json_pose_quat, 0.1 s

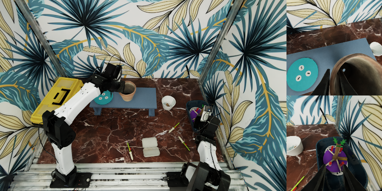R 312 -437 142, 86 -28 -43, -27 -96 9, 40. L 463 62 244, 61 -23 -76, -27 -96 7, 18. Camera -115 -56 882, 62 -2 -78, -1 -100 2
{"right": {"position": [0.312, -0.437, 0.142], "rotation": [0.108, 0.841, -0.091, 0.523], "gripper": 0.040}, "left": {"position": [0.463, 0.062, 0.244], "rotation": [0.081, 0.930, -0.117, 0.339], "gripper": 0.018}}

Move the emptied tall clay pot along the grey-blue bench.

{"right": {"position": [0.294, -0.404, 0.156], "rotation": [0.113, 0.854, 0.012, 0.508]}, "left": {"position": [0.471, 0.068, 0.211], "rotation": [0.055, 0.935, -0.098, 0.337], "gripper": 0.000}}
